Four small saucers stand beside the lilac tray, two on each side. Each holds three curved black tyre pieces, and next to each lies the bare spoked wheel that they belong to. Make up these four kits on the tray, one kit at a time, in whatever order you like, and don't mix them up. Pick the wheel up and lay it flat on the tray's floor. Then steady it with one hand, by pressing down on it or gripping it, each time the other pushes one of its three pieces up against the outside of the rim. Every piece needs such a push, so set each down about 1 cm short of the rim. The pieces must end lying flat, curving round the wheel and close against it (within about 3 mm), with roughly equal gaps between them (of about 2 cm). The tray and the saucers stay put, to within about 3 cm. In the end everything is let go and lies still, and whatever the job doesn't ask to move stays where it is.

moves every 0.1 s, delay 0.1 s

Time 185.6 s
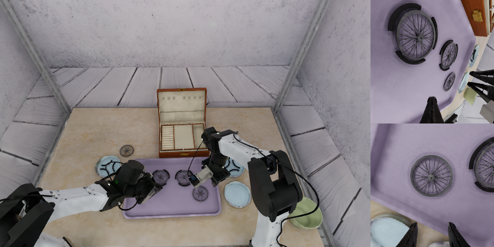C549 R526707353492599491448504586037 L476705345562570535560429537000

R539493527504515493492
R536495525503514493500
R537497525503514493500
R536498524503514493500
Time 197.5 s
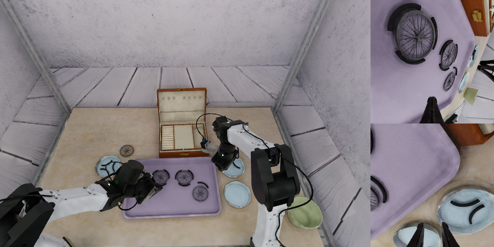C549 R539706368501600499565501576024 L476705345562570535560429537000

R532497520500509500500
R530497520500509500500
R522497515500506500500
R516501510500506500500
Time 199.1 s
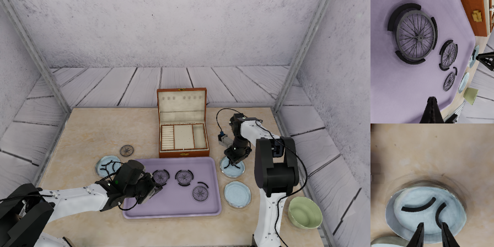C549 R553713378501600498582501557024 L476705345562570535560429537000

R504500500500504500500
R504499501500504500500
R504499501
R503499501
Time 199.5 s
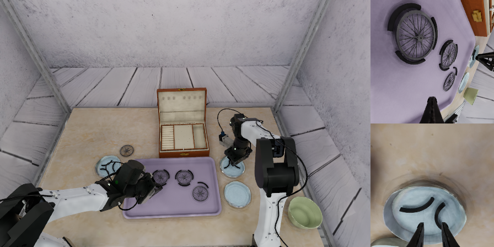C549 R553713378501600498584501555024 L476705345562570535560429537000

R501498501
hold
hold
hold
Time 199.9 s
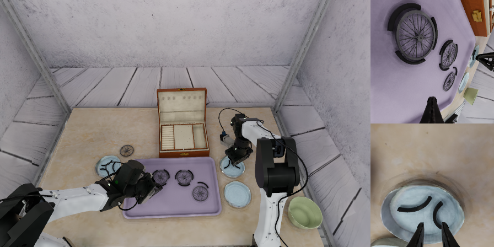C549 R554713378501600498585501553024 L476705345562570535560429537000

hold
hold
hold
hold
hold
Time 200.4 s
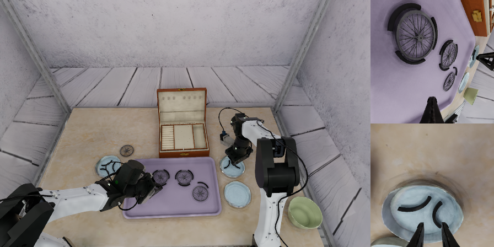C549 R554713378501600498585501553024 L476705345562570535560429537000

hold
R501504502
R501507503501499500500
R501511503
R501513503
R501515501
R502517497499499500500
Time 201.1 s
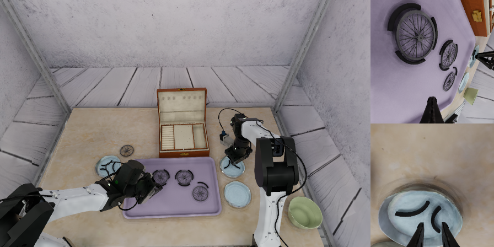C549 R554714379500600499585500553024 L476705345562570535560429537000

R502517495
R502515495498499500500
R501511496
R501509496
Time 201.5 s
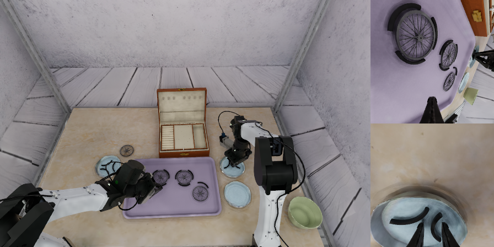C549 R554717379501600498585501553024 L476705345562570535560429537000

R501509496
R501509496
R501509495
R501510495
R501509495498499500483
R501509495498499500482
R500507494497499500491
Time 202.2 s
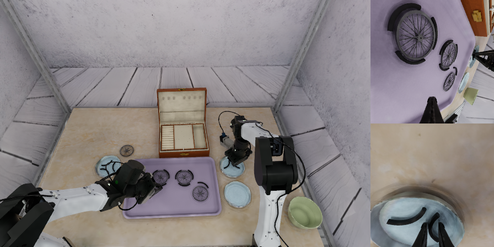C549 R555717379501600499585500553012 L476705345562570535560429537000

R499505493497499500500
R499499495498499500500
R499493497499499500500
R499484497
R499475497
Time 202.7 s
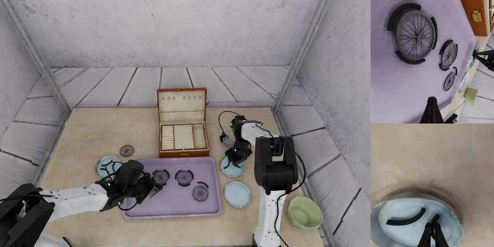C549 R555717379501600499584500554007 L476705345562570535560429537000

R495468496500503500500
R490462496502507500500
R479464488502510500500
R468464483503511500500
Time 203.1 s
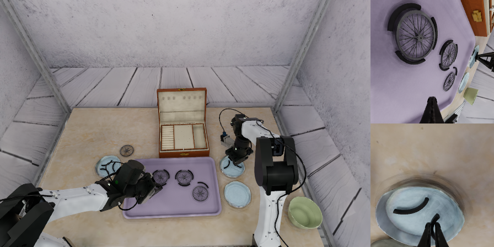C549 R554714377501600495586502551007 L476705345562570535560429537000

R465469483504510500500
R464478477503511500500
R465485475502512500500
R463487475502513500500
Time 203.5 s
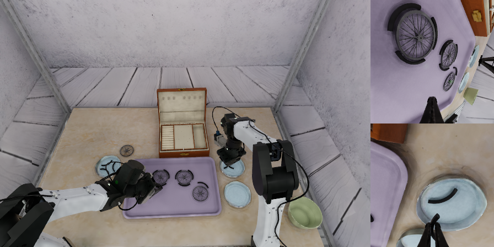C549 R544708371501600497589501545007 L476705345562570535560429537000

R472487485503510500500
R472486486504510501500
R470487484504511501500
R465487479504512501500
